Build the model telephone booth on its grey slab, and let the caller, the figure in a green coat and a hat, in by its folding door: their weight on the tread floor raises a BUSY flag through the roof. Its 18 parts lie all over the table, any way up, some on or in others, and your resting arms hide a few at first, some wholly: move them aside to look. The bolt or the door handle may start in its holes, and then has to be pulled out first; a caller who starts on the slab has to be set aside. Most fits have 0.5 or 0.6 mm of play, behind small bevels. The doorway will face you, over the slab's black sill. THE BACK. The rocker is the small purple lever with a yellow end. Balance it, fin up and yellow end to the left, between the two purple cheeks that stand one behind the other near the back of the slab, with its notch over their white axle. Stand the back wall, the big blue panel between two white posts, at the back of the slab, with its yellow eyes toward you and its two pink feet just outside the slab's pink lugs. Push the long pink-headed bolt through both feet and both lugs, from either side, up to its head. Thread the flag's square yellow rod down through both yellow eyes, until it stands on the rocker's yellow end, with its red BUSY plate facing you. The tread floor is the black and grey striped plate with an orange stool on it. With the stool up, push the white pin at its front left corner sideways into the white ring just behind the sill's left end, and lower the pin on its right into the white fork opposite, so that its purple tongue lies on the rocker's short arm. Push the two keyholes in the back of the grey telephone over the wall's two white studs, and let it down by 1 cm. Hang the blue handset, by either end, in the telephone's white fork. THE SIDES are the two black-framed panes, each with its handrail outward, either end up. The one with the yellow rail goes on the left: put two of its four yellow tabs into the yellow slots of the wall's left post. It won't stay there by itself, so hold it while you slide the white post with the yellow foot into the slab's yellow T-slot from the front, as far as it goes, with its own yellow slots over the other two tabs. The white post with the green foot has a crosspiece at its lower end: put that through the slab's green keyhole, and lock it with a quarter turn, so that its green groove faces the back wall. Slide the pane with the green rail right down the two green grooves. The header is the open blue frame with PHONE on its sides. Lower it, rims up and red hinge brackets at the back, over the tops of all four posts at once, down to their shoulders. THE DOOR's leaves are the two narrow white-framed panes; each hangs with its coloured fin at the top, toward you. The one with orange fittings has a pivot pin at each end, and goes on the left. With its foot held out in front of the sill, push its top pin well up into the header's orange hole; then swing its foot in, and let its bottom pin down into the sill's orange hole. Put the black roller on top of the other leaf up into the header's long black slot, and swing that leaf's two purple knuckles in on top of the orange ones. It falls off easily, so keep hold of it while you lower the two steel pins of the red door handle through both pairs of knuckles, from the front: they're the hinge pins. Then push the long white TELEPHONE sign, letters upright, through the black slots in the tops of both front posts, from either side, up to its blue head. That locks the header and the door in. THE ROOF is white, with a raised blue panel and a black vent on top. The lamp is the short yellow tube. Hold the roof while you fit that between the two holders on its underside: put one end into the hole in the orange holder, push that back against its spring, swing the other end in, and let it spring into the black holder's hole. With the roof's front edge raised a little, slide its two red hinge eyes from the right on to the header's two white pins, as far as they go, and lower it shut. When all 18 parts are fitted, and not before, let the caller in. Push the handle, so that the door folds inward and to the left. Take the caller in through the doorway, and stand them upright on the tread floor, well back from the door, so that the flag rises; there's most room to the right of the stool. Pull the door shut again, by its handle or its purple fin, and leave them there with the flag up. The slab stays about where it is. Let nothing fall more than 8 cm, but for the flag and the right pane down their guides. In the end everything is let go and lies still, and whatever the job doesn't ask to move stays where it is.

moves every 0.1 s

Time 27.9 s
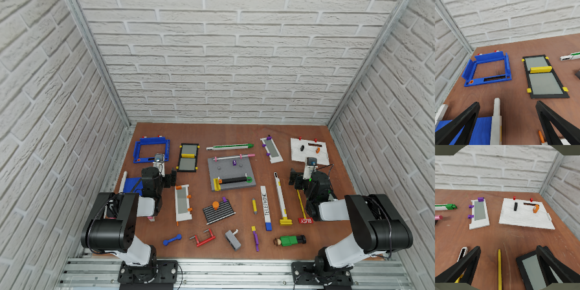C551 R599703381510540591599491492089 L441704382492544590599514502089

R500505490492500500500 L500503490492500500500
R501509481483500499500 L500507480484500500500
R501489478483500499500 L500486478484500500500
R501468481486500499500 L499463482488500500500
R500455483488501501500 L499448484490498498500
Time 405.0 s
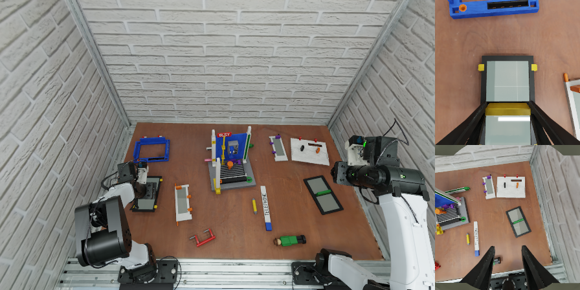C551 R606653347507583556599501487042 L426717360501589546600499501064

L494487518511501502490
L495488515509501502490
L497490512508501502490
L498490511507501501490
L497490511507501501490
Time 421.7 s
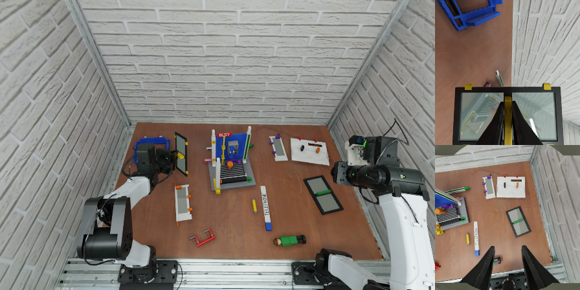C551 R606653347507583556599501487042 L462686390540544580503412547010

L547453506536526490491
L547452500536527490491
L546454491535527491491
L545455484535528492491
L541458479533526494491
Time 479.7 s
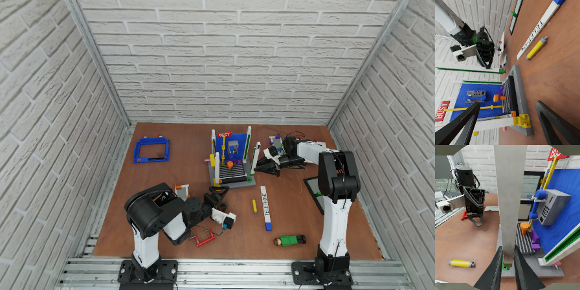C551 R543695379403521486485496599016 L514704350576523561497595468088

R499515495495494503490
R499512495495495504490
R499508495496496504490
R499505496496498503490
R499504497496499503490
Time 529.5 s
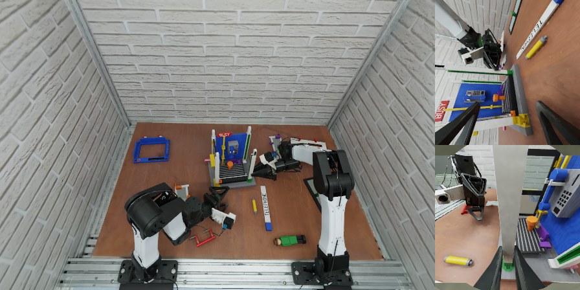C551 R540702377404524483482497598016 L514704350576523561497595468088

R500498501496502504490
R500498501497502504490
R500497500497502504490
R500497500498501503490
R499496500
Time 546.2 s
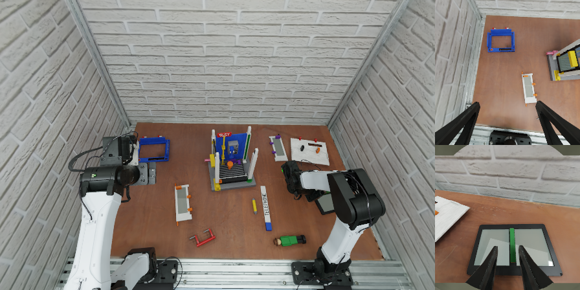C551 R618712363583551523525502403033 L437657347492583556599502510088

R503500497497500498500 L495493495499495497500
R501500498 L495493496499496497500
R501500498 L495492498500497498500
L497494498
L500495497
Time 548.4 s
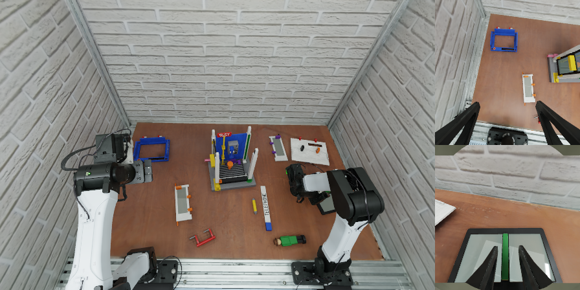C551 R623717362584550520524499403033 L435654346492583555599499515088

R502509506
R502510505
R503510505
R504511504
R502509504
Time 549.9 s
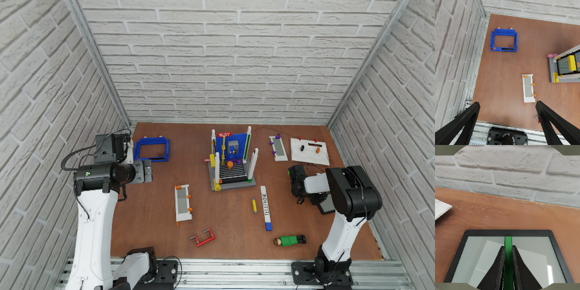C551 R625720363584550522525500403010 L435654346492583555599499515088

R499501500500500501491
R499501500500500501491
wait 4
R500495497498500501491 L501494513505499505500
R500488494495500501491 L502488525510498509500
R500484494495500501491 L512485533513500511500
R501480494496500500491 L520486535514502511500
R502477496 L524487535514502510500
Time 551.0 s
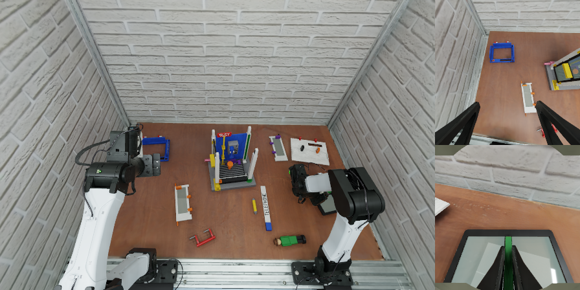C551 R625719361582553519525496403010 L441651354488575565599507510088

R502475499 L528488532513502508500
R502473501502500498491 L530487529513502506500
R502471503504500499491 L533488527513503504500
R502472504505500498491 L524490521511501503500
R502472501506500500491 L527491518511501502500
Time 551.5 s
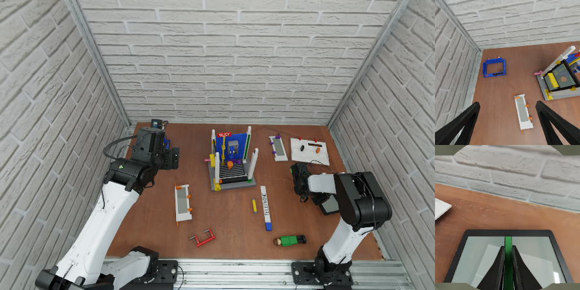C551 R624715360580556519526495404010 L455647363491564576599512501088

R501473497506500502491 L531492517511502501500
R500472494507499504491 L539492517512504500500
R501476493505499502491 L529494515510502500500
R500477490506499504491 L530493513510501499500
R499476489509498506491 L534492511510502499500
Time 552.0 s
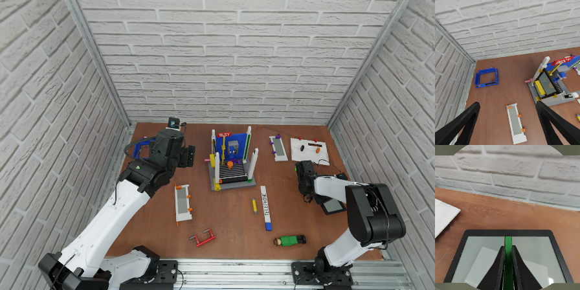C551 R623709358575562524527504404010 L469645367497555583599513495088

R497472486512497508491 L542493510511504498500
R499474491510498505491 L531495509509502498500
R496478502511498505491 L530496507509501498500
R493484509511497506491 L534494506510501497500
R490483513513497507491 L543494504511503496500
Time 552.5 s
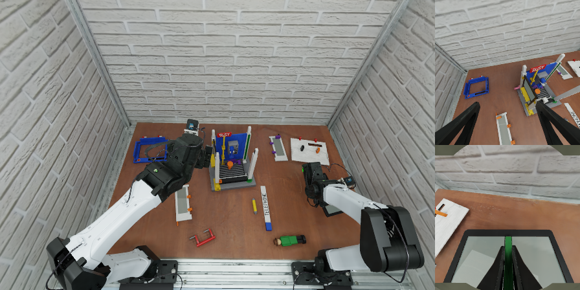C551 R620704355566568532529517406010 L484644368506546589599512487088

R487479520516496508491 L545496502511504495500
R485477526518496509491 L544495500511503493500
R483476530519496510491 L544494498511503492500
R488476526517498507491 L531493500509501494500
R485472530519497507491 L530495498509501493500
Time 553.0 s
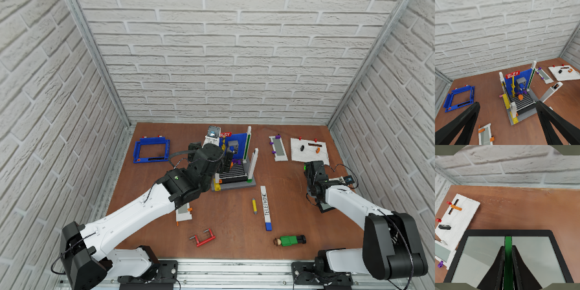C551 R615703360555572541529530409010 L501644367517536592598508479088

R482469533521497508491 L533496496509501492500
R479466537522495510491 L542497492509503491500
R483466533520497508491 L534498495507503492500
R481464534521496509491 L533499496508503491500
R478462535521495510491 L535498494509504489500
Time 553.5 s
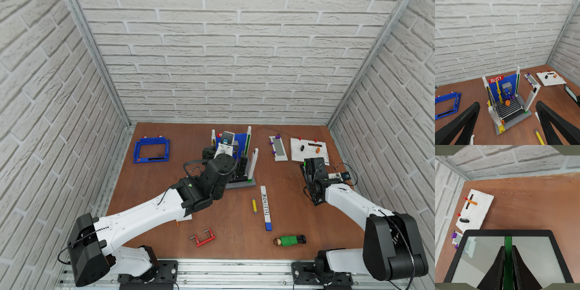C551 R609701367544573552529543414010 L514644364525526593596501473088

R475459538523494511491 L543499492510506488500
R481461532520496508491 L534499493508505491500
R477457534522495510491 L530506500509505491500
R473454535523493512491 L529512505511506490500
R473453535523493512491 L530516506510506491500
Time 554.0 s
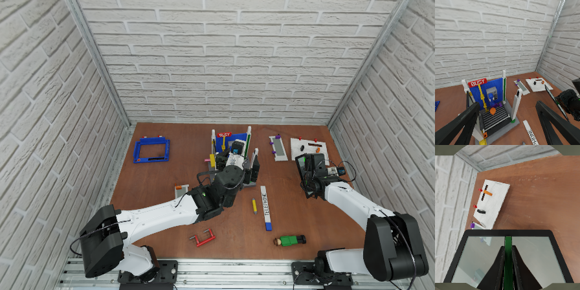C551 R601697374530572563529556422010 L526649363534514593594494466088

R470447537524492513491 L527523505509507494500
R467443537525491514491 L522522503510507494500
R470444535524492513491 L516517501509506494500
R470443532524492512491 L512524500505504499500
R471442530523492512491 L508527499502503502500
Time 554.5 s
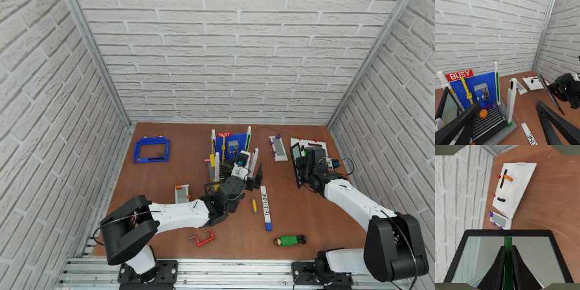C551 R592689382513566574526569433010 L531662364539508592592495461088

R469440529524491512491 L505534499499503505500
R475444525522493510491 L504530498499502505500
R473441524523492511491 L505519499499502504500
R469436524524490512491 L504507499
R469433524524490512491 L504502499
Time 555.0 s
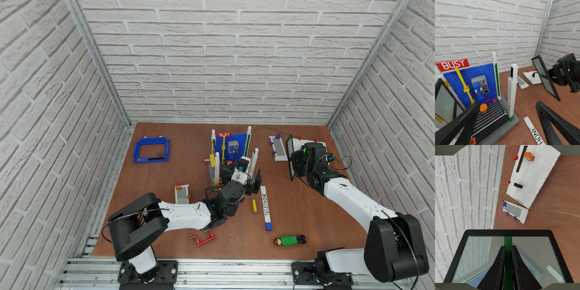C551 R583682387497559581523579443010 L531670364540511591592498460088

R466427523525489513491 L504502499
R465425521526488514491 L504503499
R473435517523491511491 L504503499
R475438515522492510491 L504503499
R473434513522490510491 L503504499
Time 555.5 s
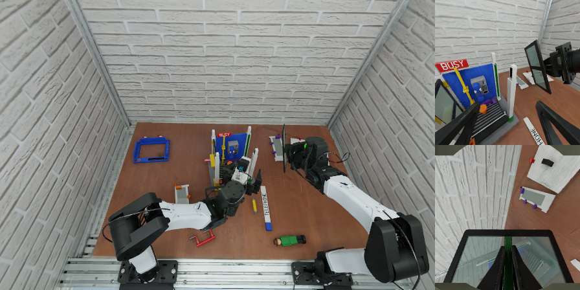C551 R574673390481548586518587455010 L532670364540511591591499460088

R468426513524488512491 L502503500
R474431511523490510491
R476434510522491509491
R474433507522490510491
R468426506524488511491
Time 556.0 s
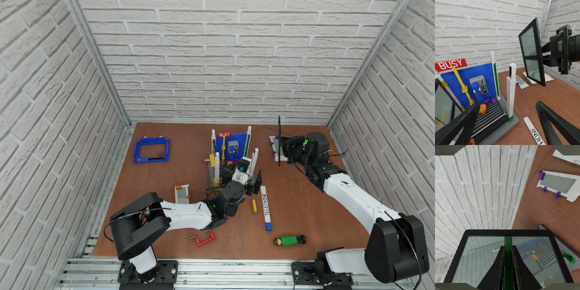C551 R566663392467537587514593466010 L532670364541511591591499459088

R473432505522490510491
R475435504522491509491
R476435503522490509491
R471431502523488510491
R470428501523488510491
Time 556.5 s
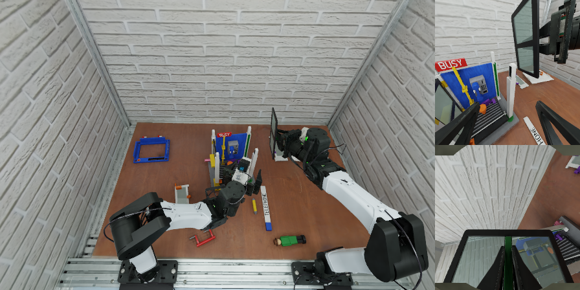C551 R557653393453524585509597477010 L532670364541511591591499459088

R471430500523489510491
R474435500522490509491
R477440500521492509491
R479445501519493508491
R480447502519494508491
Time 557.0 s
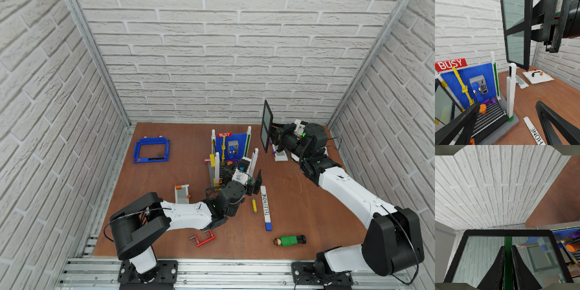C551 R549645394443514581505599486010 L532670364541511591591499459088

R483451501517496507491
R486455500516497506491
R488459499515499505491
R490460499515501505491
R490461499515501505491
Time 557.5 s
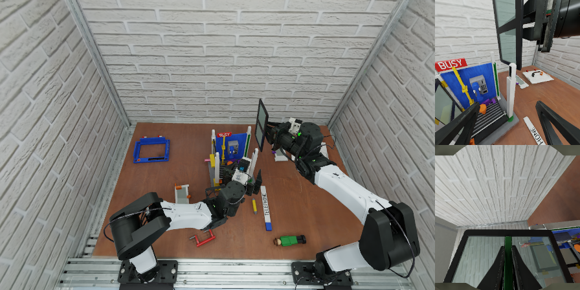C551 R544644394439511579503599489010 L532670364541511591591499459088

R490462498514501505491
R492464499514502504491
R492466498513502504491
R492467498513501504491
R495467499513502504491
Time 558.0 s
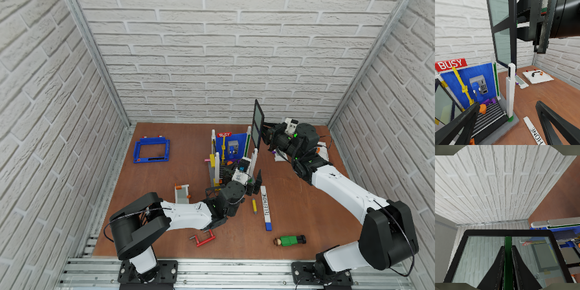C551 R541644394438510578503599490010 L532670364541511591591499459088

R497467500512502504491
R499467500512502504491
R499467500512502504491
R499467500512502504491
R499467500512502504491
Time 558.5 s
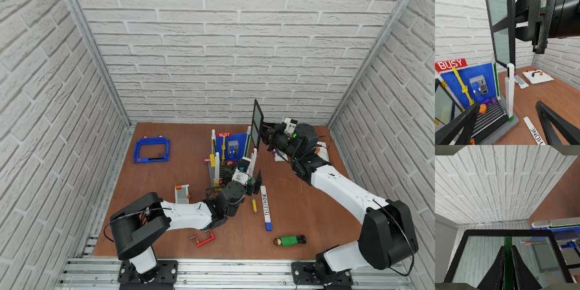C551 R540644394439509578503600491010 L532670364541511591591499459088

R500468500512502504491
R501471500510501504491
R501476499508501503491
R501482499506500502491
R500490498503500501491
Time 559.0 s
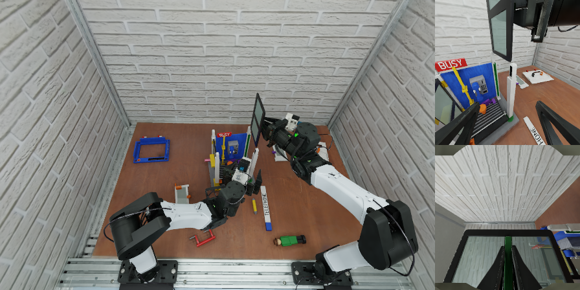C551 R540637394440500580500600499010 L532670364541511591591499459088

R500495498
R500498498
R501498498
R501499498
R501499498
hold
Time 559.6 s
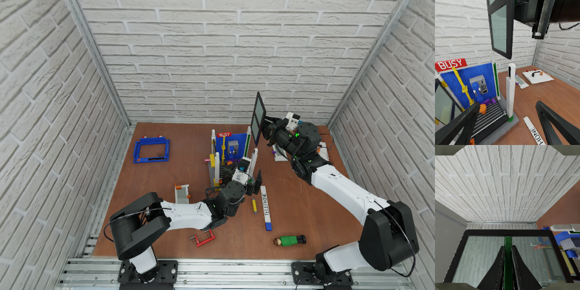C551 R540636394440499580499600501010 L532670364541511591591499459088

R500502499
R500503500
R500504500
R500504500
R500503500
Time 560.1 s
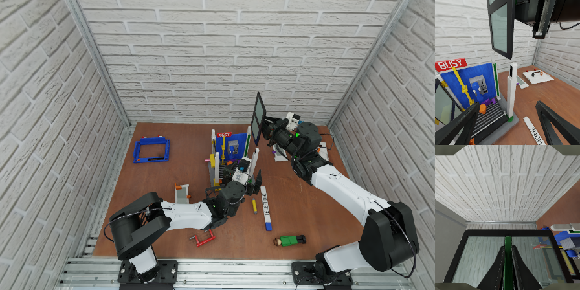C551 R540636394440499580499600500010 L532670364541511591591499459088

R500502500
hold
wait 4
R499500501501499499491
R499500502501498499491
R499500502
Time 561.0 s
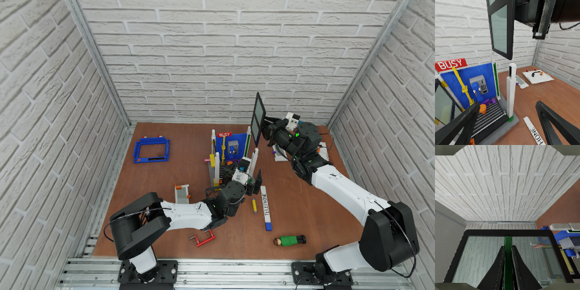C551 R540636394439500579500600500010 L532670364541511591591499459088

R499499502
R499500502
R499500503
R500501503
R500502503
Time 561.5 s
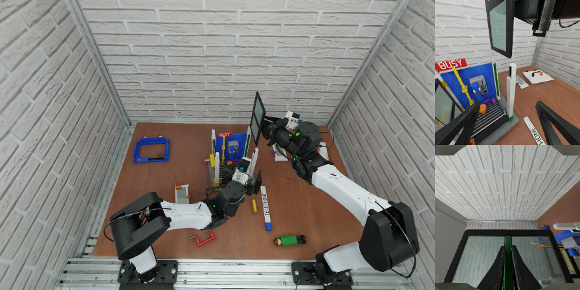C551 R540635393438499578500600501010 L532670364541511591591499459088

R500504503
R500505503
R500504503
R501503502
hold
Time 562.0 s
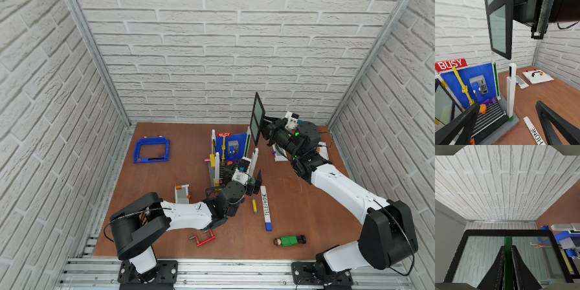C551 R540636394438500578500600500010 L532670364541511591591499459088

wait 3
R500502499
R500505499
R500507499
R500510500
R500514500
R500517500
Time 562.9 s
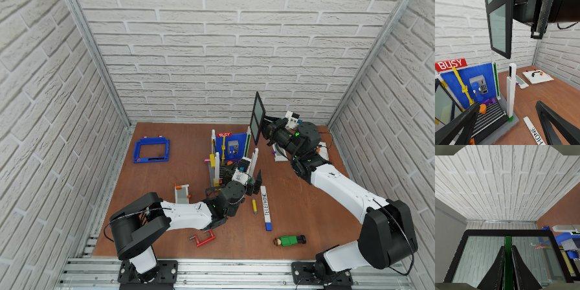C551 R540636394438498578500600502010 L532670364541511591591499459088

R500518499
R500517499
R500516499
R500517499
R500518499
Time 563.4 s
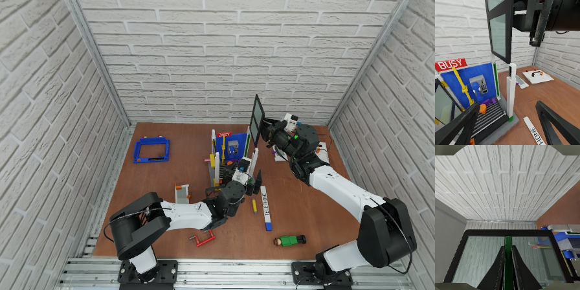C551 R540638394438498578499600503010 L532670364541511591591499459088

R500519499
R500521500
R500521500
R501520500
R501516500
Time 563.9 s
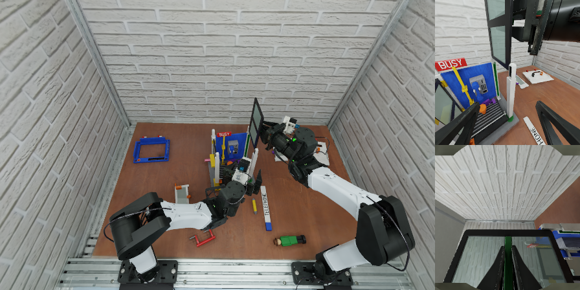C551 R539642394438498578500600502010 L532670364541511591591499459088

R501512499
R501509499
R501509499
R501509499
R501510499
R501509499
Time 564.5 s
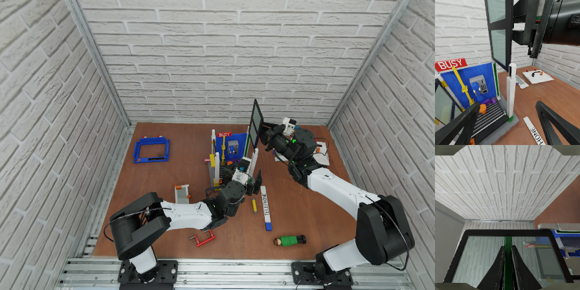C551 R539644394437499578500600501010 L532670364541511591591499459088

R501506500
R500503500
hold
hold
hold
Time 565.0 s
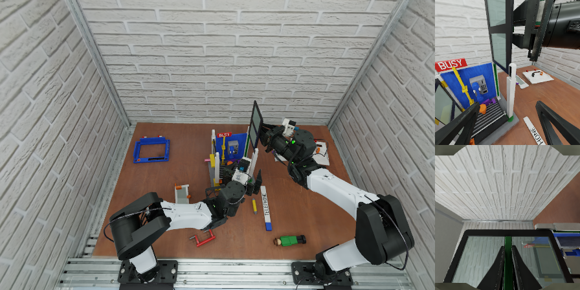C551 R539645394437500578500600501010 L532670364541511591591499459088

R501501500500501499491
R501503501
R501503501
R501503501
R501503501
R501503501
R501502501
